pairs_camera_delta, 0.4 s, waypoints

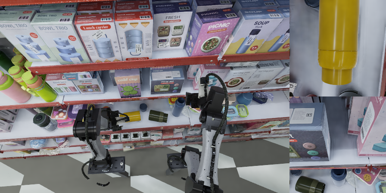R 261 -15 784, -4 -44 90, 100 -5 2, 93. L -175 166 1113, 36 -1 93, 19 98 -7, 93. Camera 1181, -2 -50 -87

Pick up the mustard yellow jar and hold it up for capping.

L: position x=+12 y=+5 z=+38 rotation rx=+3.7 ry=+4.0 rz=+2.5
